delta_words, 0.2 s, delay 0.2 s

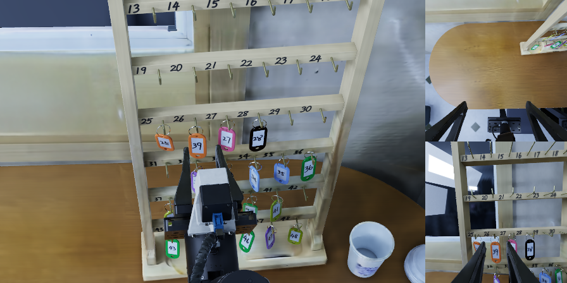R -7 581 436, -9 -36 93, 99 3 11, 34. L -275 628 275, -1 88 48, 100 1 1, 93. Camera 949, 1 78 62, 100 -1 0

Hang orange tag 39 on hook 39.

R left 4 down 12 away 8 tipnear 1 cw 1 tipright 2 open 1 L right 0
